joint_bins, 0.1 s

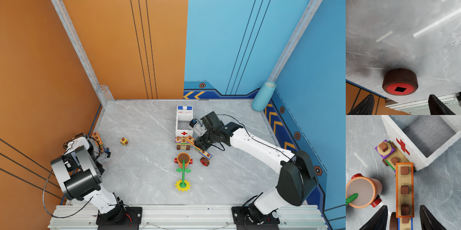R joints 35 90 69 -41 -5 -11, 307 -71 141, 35 34 -87, 73 -68 2, 45. L joints 33 94 55 -59 -15 66, 173 474 41, -25 15 -96, -54 -84 1, 75. Camera -135 58 871, 65 1 -76, 0 -100 -1

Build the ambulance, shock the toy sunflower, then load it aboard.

128 128 128 128 128 128 124 129 129 127 130 128 128 204
